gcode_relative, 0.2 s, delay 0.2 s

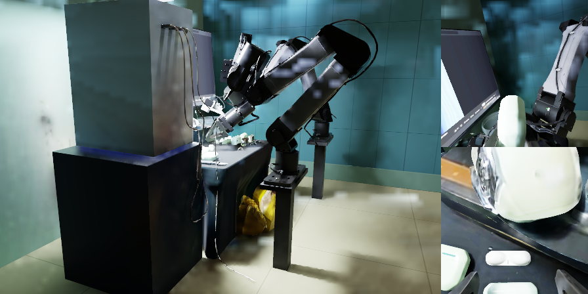R 342 88 45, 69 37 -62, 43 -90 -5, 71. L 200 156 286, 34 -92 18, -91 -37 -18, 20. Camera -209 1203 270, 40 -89 -21, -91 -41 0

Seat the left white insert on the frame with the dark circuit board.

T1 G91 G1 X-0.1 Y1.1 Z-1.2 A0.1 B0.1 C0.2 S71.9
T2 G91 G1 X3.5 Y0.2 Z-2.4 A-0.1 B1.6 C0.0 S9.2
